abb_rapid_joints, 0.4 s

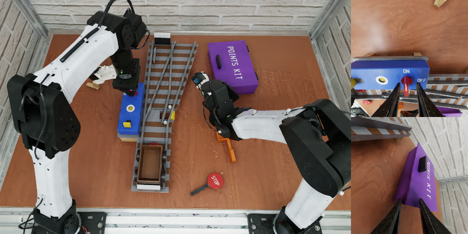R joints 34 108 50 21 39 -30, 430 -151 58, 86 -19 -48, 27 -63 73, 36. L joints -22 125 117 -82 0 -110, 391 147 109, -1 0 -100, 100 -4 -1, 30. Camera -6 6 716, 44 0 -90, 1 -100 0
T_ROB_R: MoveAbsJ [33.5,107.8,49.8,20.9,38.8,-30.5], vmax, fine, tool0;
T_ROB_R: g_MoveTo 36.0;
T_ROB_L: MoveAbsJ [-22.0,125.1,117.2,-81.7,-0.3,-109.6], vmax, fine, tool0;
T_ROB_L: g_MoveTo 30.5;

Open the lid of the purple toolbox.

T_ROB_R: MoveAbsJ [32.2,108.4,51.1,21.5,36.9,-31.5], vmax, fine, tool0;
T_ROB_R: g_MoveTo 35.6;
T_ROB_L: MoveAbsJ [-22.2,125.1,115.9,-80.9,-0.5,-110.4], vmax, fine, tool0;
T_ROB_L: g_MoveTo 20.9;
